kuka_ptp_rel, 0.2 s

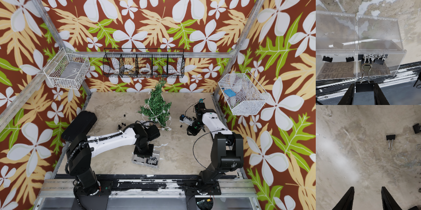R joints -1 94 67 -56 -11 -52, 314 -273 87, 11 20 -97, 80 -60 -3, 41. L joints -57 102 77 -65 11 -51, 144 13 95, -16 -11 -98, -14 -98 13, 25. Camera -116 -51 891, 64 0 -77, 0 -100 0

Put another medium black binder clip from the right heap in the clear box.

R: PTP_REL {A1 -1.58, A2 6.08, A3 6.62, A4 -2.00, A5 -0.58, A6 -6.42}
R: GRIP(42.2)
L: PTP_REL {A1 -1.95, A2 3.97, A3 2.93, A4 0.56, A5 0.70, A6 1.07}
L: GRIP(11.3)
